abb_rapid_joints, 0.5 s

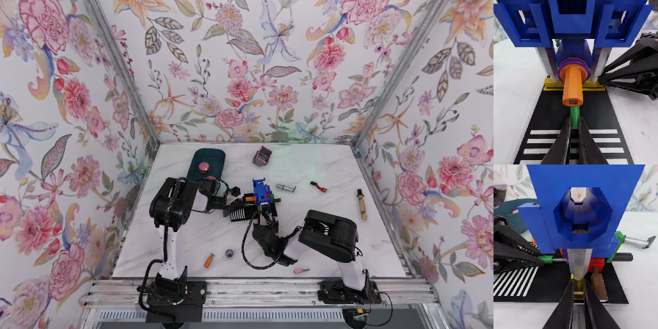R joints 64 119 38 51 53 25, 293 -6 35, 94 12 -31, 12 -99 0, 13. L joints -13 120 48 21 61 47, 339 78 23, 11 -92 -38, -99 -12 1, 12. Camera -124 71 882, 63 -1 -77, 0 -100 1
T_ROB_R: MoveAbsJ [63.7,119.2,37.9,50.8,52.9,25.0], vmax, fine, tool0;
T_ROB_R: g_MoveTo 13.2;
T_ROB_L: MoveAbsJ [-12.6,119.6,48.0,20.9,61.3,46.5], vmax, fine, tool0;
T_ROB_L: g_MoveTo 12.1;

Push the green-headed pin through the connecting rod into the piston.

T_ROB_R: g_MoveTo 0.0;
T_ROB_L: MoveAbsJ [-12.9,119.8,48.5,21.2,61.8,46.1], vmax, fine, tool0;
T_ROB_L: g_MoveTo 0.0;
